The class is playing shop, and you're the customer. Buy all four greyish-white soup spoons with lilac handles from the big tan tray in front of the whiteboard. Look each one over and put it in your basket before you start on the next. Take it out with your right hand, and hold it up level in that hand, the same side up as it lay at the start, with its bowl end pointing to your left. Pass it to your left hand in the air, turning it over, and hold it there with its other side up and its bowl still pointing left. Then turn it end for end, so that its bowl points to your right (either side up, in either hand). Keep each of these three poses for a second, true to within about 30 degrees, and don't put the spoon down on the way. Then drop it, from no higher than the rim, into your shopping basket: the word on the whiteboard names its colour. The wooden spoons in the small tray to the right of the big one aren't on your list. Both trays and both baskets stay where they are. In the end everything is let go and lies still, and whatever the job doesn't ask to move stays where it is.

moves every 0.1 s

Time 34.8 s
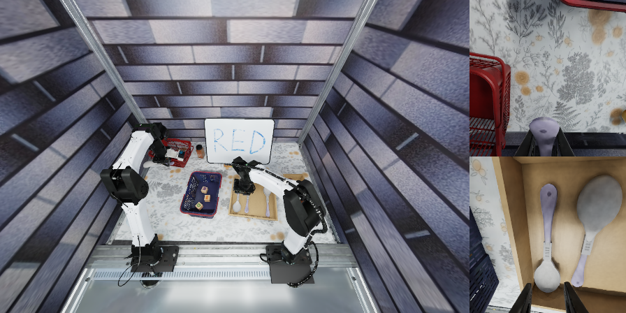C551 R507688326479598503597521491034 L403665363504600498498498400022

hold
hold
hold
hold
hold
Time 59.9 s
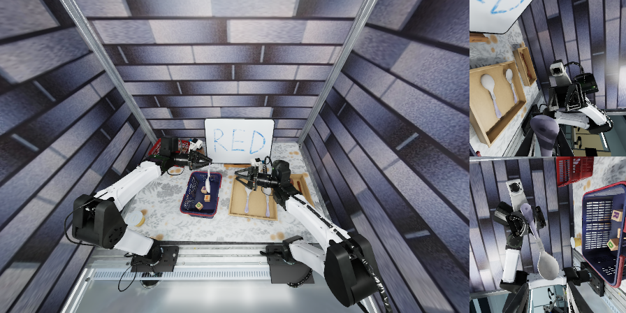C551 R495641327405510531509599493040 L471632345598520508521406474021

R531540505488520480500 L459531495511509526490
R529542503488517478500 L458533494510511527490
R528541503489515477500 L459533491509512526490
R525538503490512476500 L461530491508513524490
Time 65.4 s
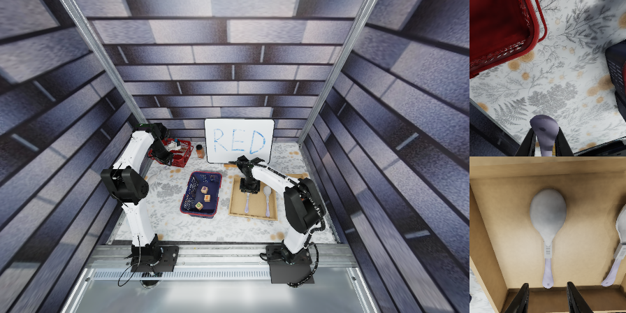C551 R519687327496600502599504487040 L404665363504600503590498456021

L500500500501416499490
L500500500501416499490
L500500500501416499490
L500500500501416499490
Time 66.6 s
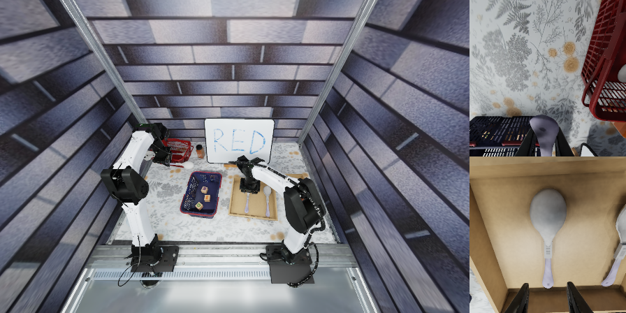C551 R519687327496600502599504487040 L404665365496600504507497600021

L501500499500493499490
L501500499500495500490
hold
hold
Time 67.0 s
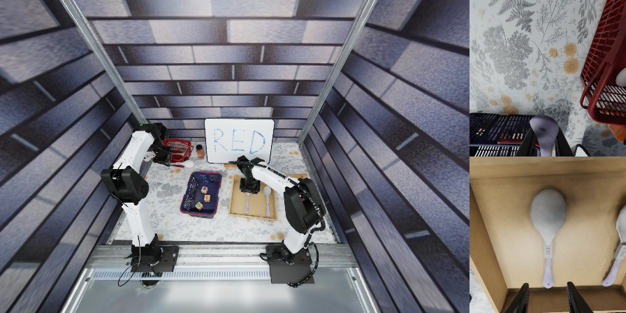C551 R519687327496600502599504487040 L404665365496600503502497600021

hold
hold
hold
L500498500
L500498500
L499498500
L499498500
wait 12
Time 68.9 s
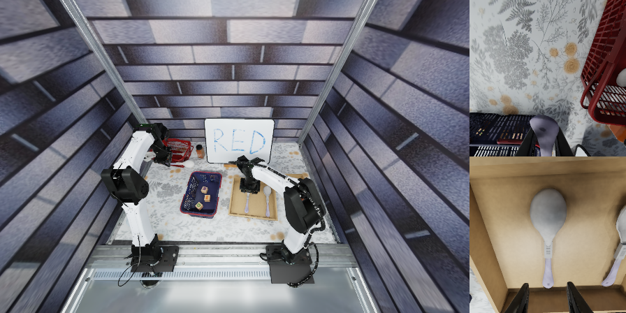C551 R519687327496600502599504487040 L404665365496600503502497600021

hold
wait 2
L492498512503501500490
L485497526507502500490
L485500526506502500490
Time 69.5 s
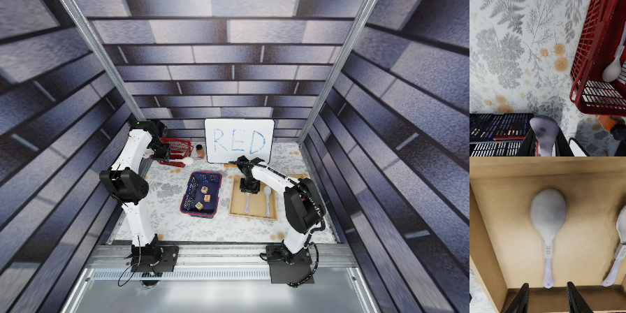C551 R519687327496600502599504487040 L402660369495599512503488599021

L480512530506502500490
L479521533506503501490
L479520540510503501490
L477516548514504501490
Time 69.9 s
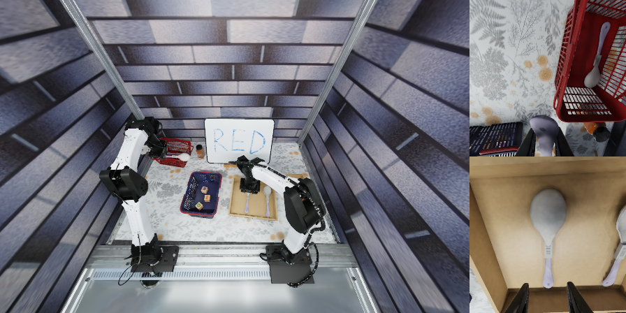C551 R519687327496600502599504487040 L397660375495598518505482598021

L476513552517504502490
L476513554518504502490
L476515555518505502490
L476516556518506502490
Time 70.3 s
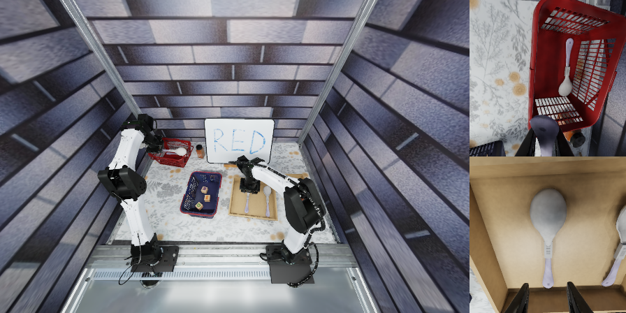C551 R519687327496600502599504487040 L390659387492594534508466594021

L476517557518506502490
L476520558518508502490
L477521558519509503490
L477522558519510503490
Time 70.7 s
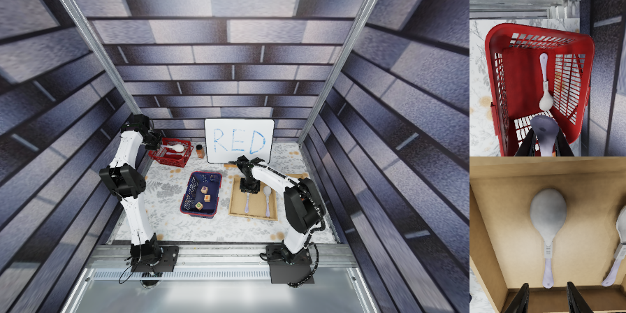C551 R519687327496600502599504487040 L382661401492586551516451586021

L484520546515508502490
L488534537508507501490
L492546530503506500490
L492557528501506499490
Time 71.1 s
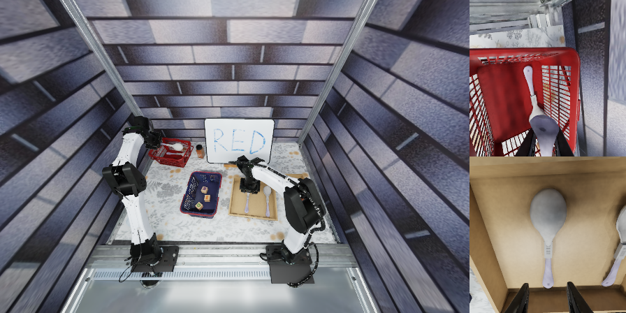C551 R519687327496600502599504487040 L378665409492582557521446581021

L493547523501504499490
L494543518500503499490
L495541514499502498490
R500512499 L497539513
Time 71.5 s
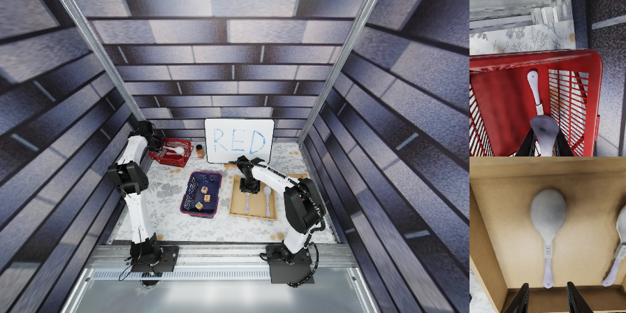C551 R519687327496600502599504487040 L377677411494584554523449583021

R501522499 L497538512
R502523498 L497530511500501498490
R503526497 L497525510
R501523498 L497524509
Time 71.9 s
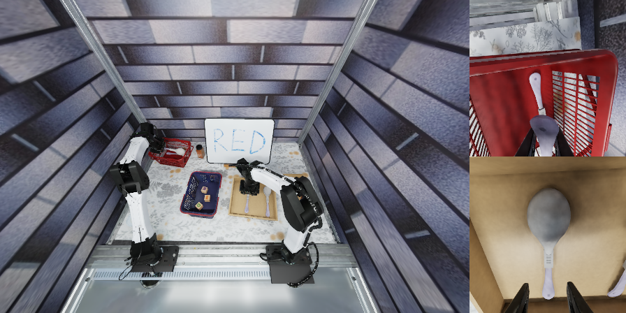C551 R519693327496600502599504487040 L377680412495585553523449583021

R501523499 L497521508
R501521498 L497519508
R501515498 L497519508
R501513498 L498517508501500499516
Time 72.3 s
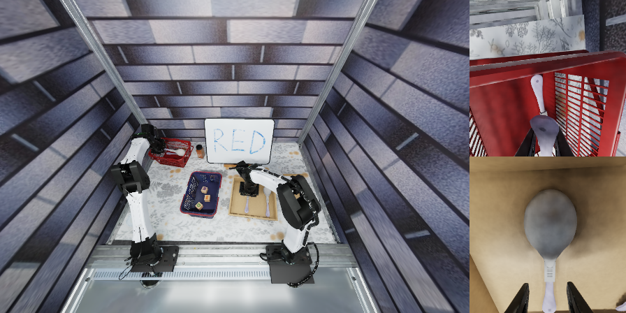C551 R519698328496600503599504487040 L377684413496585552523450583021

R502512497 L499510506502500499516
R503514496 L500502505502500500514
R503514495 L500499502
R503513495
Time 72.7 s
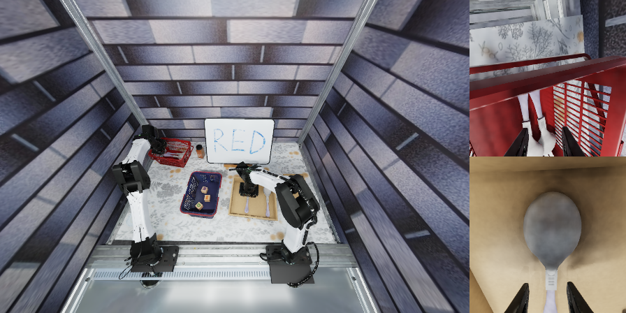C551 R519701328496600503599505487040 L376685415496584555523448582035

R503512495 L500502497
R503510495 L501502497
R503508495 L500501497
R503506495 L500499498
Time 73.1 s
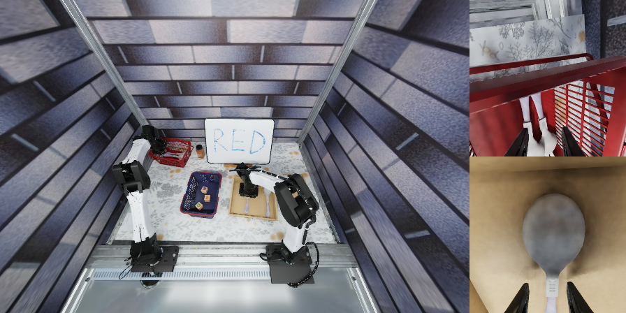C551 R518702328495600504599505487040 L377685415496584554523448582035

R504506494 L501499498
R504506494 L501499498
R503504495 L501499498
R502502497 L501499498
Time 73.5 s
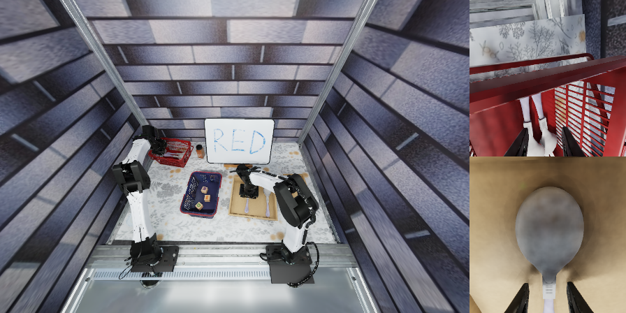C551 R519703327496600503599504487040 L377686415496584554523448582035

L501499498
hold
L501498499
L500497500
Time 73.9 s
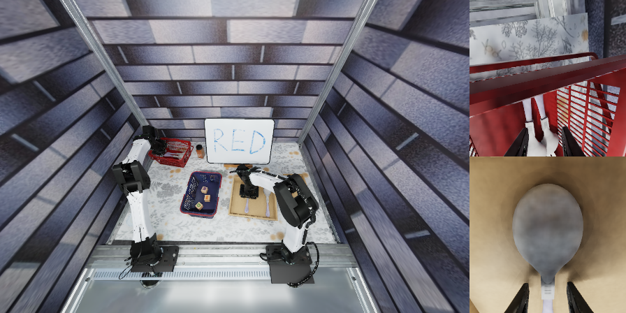C551 R519704326496600502599504487040 L377686414496585553523449583035

L500497500
L500496501
L500496501
L500496501
L500496501
L500496502
L500496501
L500496501
L500497501
L500496502
L500496502
L500497501
L500497501
L500497501
R500500501500500500460 L500497501
R500500501500500500460 L500497501
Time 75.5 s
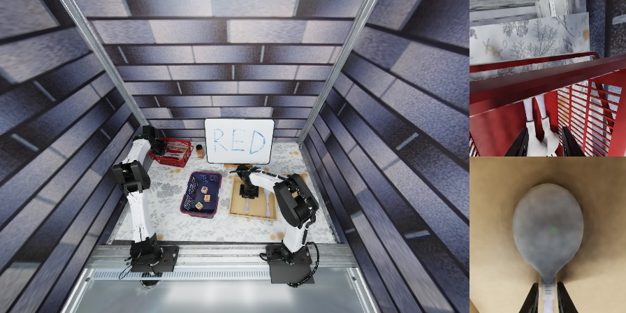C551 R519704326496600502599504487021 L377686414496585553523449583035

R500500500500500500481 L500497501
R500500501500500500481 L500497501
R500500500500500500481 L500497501
R500490501 L500489501502500500500
